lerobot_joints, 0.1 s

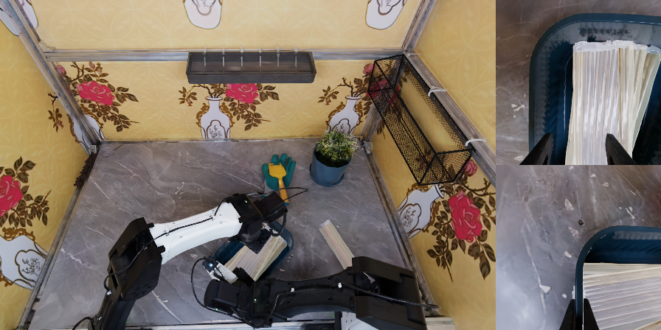R joints 80 87 42 -13 28 23, 142 12 57, 55 35 -76, 69 -70 17, 5. L joints -59 121 102 -61 -11 -19, 256 -62 85, 24 -4 -97, -61 -78 -12, 49. Camera -114 -39 882, 64 -2 -77, -3 -100 0
{"right_j1.pos": 79.9, "right_j2.pos": 87.4, "right_j3.pos": 41.8, "right_j4.pos": -13.3, "right_j5.pos": 27.8, "right_j6.pos": 23.1, "right_grip.pos": 6, "left_j1.pos": -59.3, "left_j2.pos": 121.3, "left_j3.pos": 101.6, "left_j4.pos": -60.9, "left_j5.pos": -10.7, "left_j6.pos": -19.1, "left_grip.pos": 54}

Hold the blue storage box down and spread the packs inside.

{"right_j1.pos": 79.9, "right_j2.pos": 87.7, "right_j3.pos": 42.1, "right_j4.pos": -14.7, "right_j5.pos": 27.8, "right_j6.pos": 23.2, "right_grip.pos": 0, "left_j1.pos": -58.2, "left_j2.pos": 122.3, "left_j3.pos": 98.2, "left_j4.pos": -54.3, "left_j5.pos": -10.9, "left_j6.pos": -17.6, "left_grip.pos": 53}
